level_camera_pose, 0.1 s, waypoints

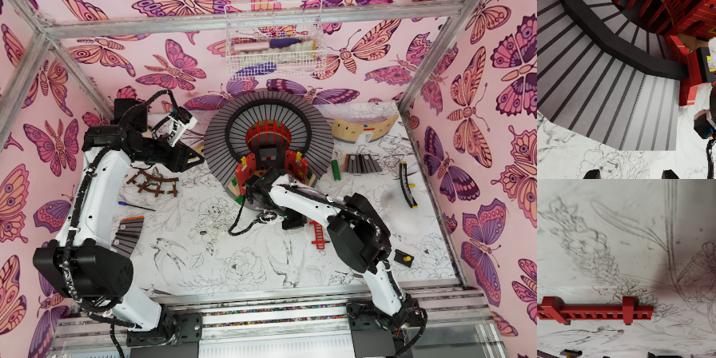R 99 808 260, 50 87 2, -3 0 100, 19. L -201 621 373, 62 73 30, 70 -34 -63, 33. Camera 869, -1 90 44, 100 1 0
R525702315550587502497500600019 L450655343562573530570466437033

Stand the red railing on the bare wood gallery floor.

R525702315547588501496500600020 L450655343562573530570466438033
